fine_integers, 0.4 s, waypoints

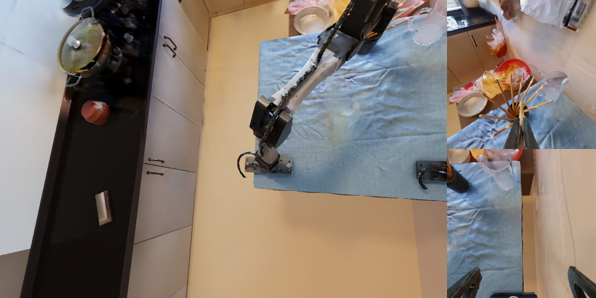R 269 -355 255, 48 0 -88, -2 -100 -1, 93. L 431 -30 270, 77 -52 -37, -56 -83 0, 5. Camera -100 197 868, 17 33 -93, 7 -95 -32
26934,-35453,25493,-30429,282,-7767,9320,43113,-2955,26982,22522,-6896,15300,504

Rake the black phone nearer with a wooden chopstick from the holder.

26933,-35451,25495,-30428,280,-7768,9320,42118,-1977,27648,22657,-7273,14861,0
